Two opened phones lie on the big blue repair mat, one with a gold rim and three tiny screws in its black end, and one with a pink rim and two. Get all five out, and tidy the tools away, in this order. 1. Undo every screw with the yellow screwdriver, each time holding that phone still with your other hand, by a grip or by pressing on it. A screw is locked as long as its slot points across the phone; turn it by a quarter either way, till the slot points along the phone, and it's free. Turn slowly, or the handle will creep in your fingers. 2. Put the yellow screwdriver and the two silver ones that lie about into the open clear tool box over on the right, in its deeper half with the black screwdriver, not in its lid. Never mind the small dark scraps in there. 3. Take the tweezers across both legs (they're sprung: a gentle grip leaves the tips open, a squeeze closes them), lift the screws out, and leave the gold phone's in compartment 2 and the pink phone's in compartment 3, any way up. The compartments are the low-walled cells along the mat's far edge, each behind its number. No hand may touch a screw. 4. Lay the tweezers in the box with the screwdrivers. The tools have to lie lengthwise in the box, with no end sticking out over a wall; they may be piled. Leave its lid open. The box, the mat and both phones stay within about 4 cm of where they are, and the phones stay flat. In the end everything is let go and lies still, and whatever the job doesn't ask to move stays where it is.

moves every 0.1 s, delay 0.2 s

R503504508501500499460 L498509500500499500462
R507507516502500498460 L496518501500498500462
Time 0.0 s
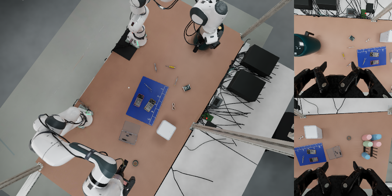C583 R456740159498600503445502416090e361691222 L593737374503600496448498415089e497689446

R514515533505500497460 L492535502500496500462
R519520548507500495463 L487549503500494500478
R523526564509501493479 L480563505500493500494
R524529574510501492487 L474572506500492500500
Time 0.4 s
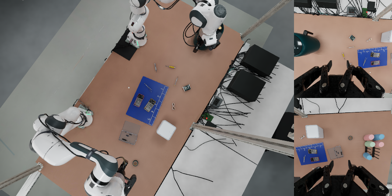C583 R459743163499600506446505416053e361691222 L594743374502600497449498414055e496689446

R523530580511501492500 L470577508500491500500
R521531582511502492500 L469578509500491500500
R520531581511502491500 L469577509500491499500
R520531580511502491500 L470576509499490499500
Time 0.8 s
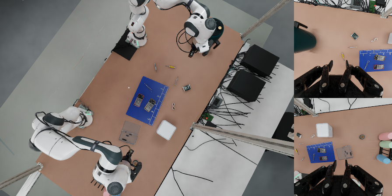C583 R469752183506598517448517416036e359690225 L590766374500600498455499410052e494688448

R520531579512502491500 L471575508499490499500
R520530578512502492500 L472575508499490499500
R521530577511503492500 L473575507500490499500
R522529577511503492500 L475576505500491500500
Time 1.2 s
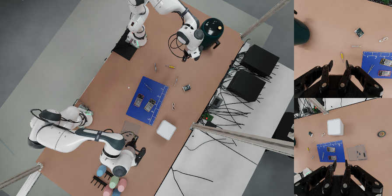C583 R478763207514595529451532419036e357689230 L583792376500600499464499407052e492688448

R522529577511503492500 L477578504500491500500
R522529576511502492500 L480580503501491500500
R524529575512502492500 L485576502501492500500
R526530574512501492500 L490570500501493500500
